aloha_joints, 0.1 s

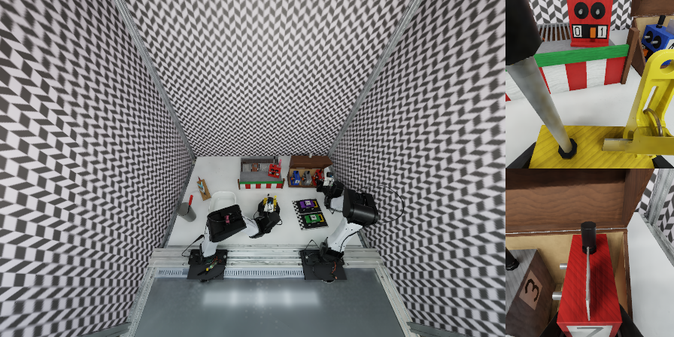R joints -19 107 36 52 -17 -4, 447 -401 79, 94 0 -33, -1 -100 -3, 34. L joints -68 113 44 43 -52 -21, 281 -38 74, 93 -22 -29, -23 -97 0, 80. Camera -112 59 896, 63 1 -77, 0 -100 -1
[-1.194, 1.974, 0.759, 0.744, -0.913, -0.373, 0.76, -0.331, 1.873, 0.630, 0.904, -0.305, -0.075, 0.32]

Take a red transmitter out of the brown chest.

[-1.198, 1.981, 0.746, 0.752, -0.949, -0.391, 0.37, -0.330, 1.830, 0.646, 0.917, -0.314, -0.072, 0.00]
